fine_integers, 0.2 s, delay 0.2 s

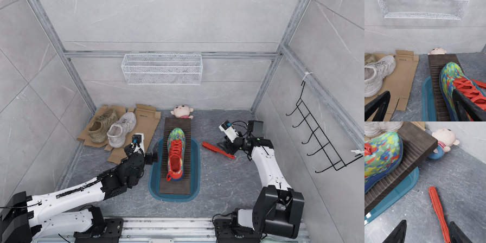R 343 -258 194, 55 52 -65, 70 -72 1, 55. L 288 104 249, 96 -12 -24, -11 -99 5, 94. Camera -129 -52 899, 65 -1 -76, 0 -100 1
34333,-25780,19423,-24142,-9919,-11151,5493,28773,10450,24895,23891,-943,18684,9383

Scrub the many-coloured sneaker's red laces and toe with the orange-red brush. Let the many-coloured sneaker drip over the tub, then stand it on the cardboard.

35272,-26956,16481,-22620,-11331,-11043,4870,25784,7553,23506,24698,-368,19022,9420
